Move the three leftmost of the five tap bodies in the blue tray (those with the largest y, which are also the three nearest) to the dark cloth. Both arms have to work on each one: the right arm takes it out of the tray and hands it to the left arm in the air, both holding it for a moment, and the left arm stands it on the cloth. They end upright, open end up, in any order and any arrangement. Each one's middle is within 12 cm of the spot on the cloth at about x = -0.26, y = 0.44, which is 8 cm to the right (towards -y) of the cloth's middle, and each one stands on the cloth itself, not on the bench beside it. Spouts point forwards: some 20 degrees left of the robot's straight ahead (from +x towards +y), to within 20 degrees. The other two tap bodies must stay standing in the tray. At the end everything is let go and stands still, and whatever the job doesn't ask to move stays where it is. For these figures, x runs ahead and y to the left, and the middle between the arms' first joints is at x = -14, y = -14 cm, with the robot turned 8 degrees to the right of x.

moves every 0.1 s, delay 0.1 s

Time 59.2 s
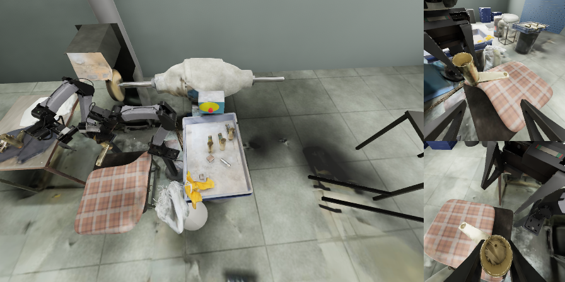C557 R339698378431569478472503596038 L320698373582540459456498410092

R489460495498497514490 L502494500499500495500
R489460495498497514490 L501496500
R489460495498498514490
R490462495498498513490
R492471496498498511490 L499502499
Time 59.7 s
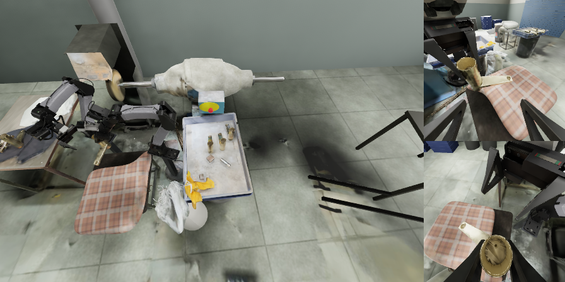C557 R338694377428566477471502596038 L321696374585535459457500410092

R495481496499498508490 L499502499
R498490498499499505490 L499502499
R500494499 L499502499
R501495500 L499502499
R501497500
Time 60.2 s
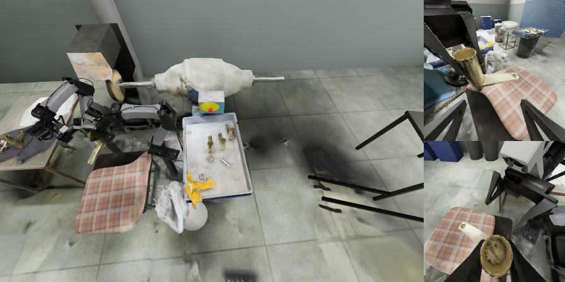C557 R336688376424560475469502595038 L321695374585535459457500410092

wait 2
R500502501
R500503501
R500503501
R500503501
R500502501
R500502501
R500502501
R485502499
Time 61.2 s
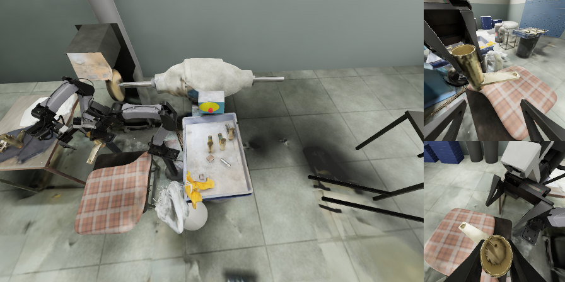C557 R336687376423559474469501595038 L321695373585535459457500410092

R470501497
R462501497
R455497496
R453491496
R463489497500501503490
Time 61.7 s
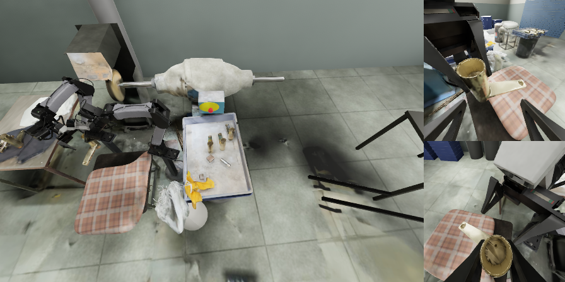C557 R326690375425561474468502595038 L321696373584535459457500410092

R468490498501502503490
R474493500
R480496500 L500501501501500500460
R485498502 L500501501501500500460
R491499503 L500500501501500500460
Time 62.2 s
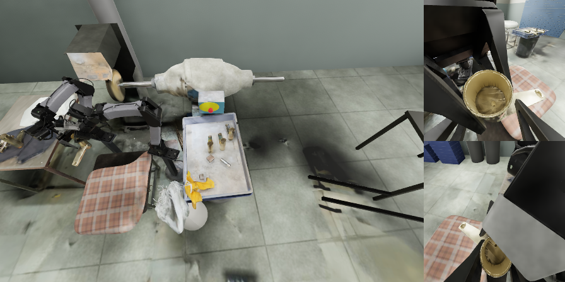C557 R317687373424559473467501594038 L321696373584535459457500410063

R493499503 L501500501500500500460
R493499503 L501500501500500500460
R493499504501503499490 L500500500500500500462
R494499504 L499501499500500500462
R494499504 L500501500500500500462
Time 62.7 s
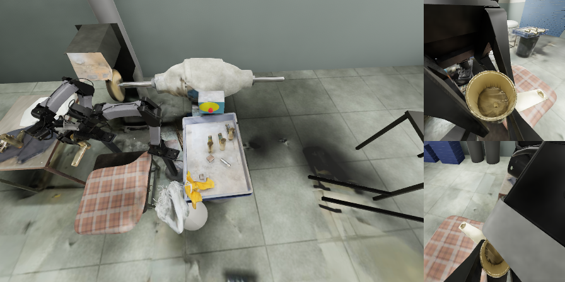C557 R316687373424560473467502594038 L321696373584535459456500410039

R495498504
R496498504
R496498504
R496498504
R496498503501501502520
R497497502501501502520
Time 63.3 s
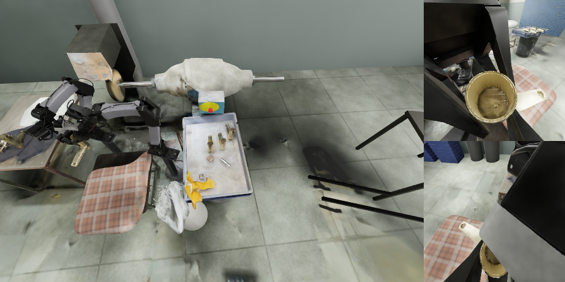C557 R316688373425561473468502595038 L320696373584535459456500410039

R497497502501501502519
R507517501500500494500 L502491499498499497490
R510524499500498491500 L503489499496499497490
R510524499500498491500 L503489499496499497490
R524522503500499491524 L502489498496500497490
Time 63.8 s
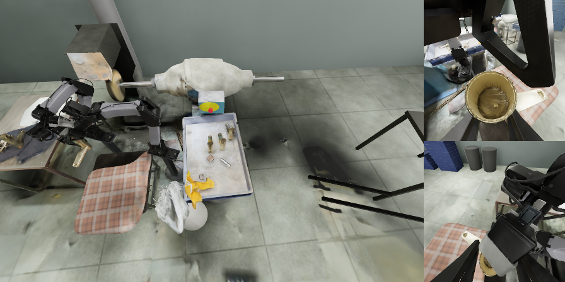C557 R312681373419553475470499595057 L320699373583539460455503411039

R539519507500500491524 L502489497496500497490
R549513509500501493513 L501489496496501497490
R554511518500507493500 L497489489496505497490
R552515523500511492500 L493489482496509497490
R549522527499514490500 L490489477496512498490
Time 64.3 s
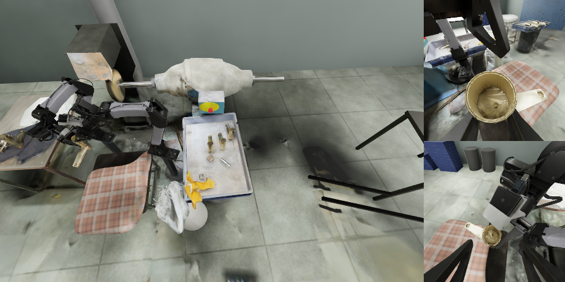C557 R323681377418552477472499596080 L319699373582539459454504411039

R547527532499518489500 L486491473496515498490
R547529533498519489500 L483495470497517498490
R547529534498520490500 L477497465497521499490
R547528534498521490500 L471496460497524501490
R546528533498521490500 L464494456496528503490
